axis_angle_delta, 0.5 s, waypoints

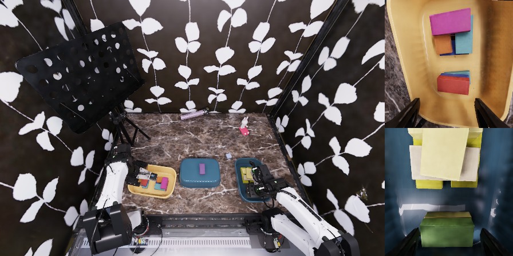R 149 -274 35, 20 0 -98, 0 -100 1, 76. L 213 318 97, 16 -20 -97, -95 24 -20, 75. Camera -101 71 899, 62 -2 -78, -1 -100 2

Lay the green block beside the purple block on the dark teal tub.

right position: 0.4 0.2 0.2; rotation: 0.32 0.11 0.94 1.1; gripper: 7.6
left position: 0.0 0.0 0.0; gripper: 7.6
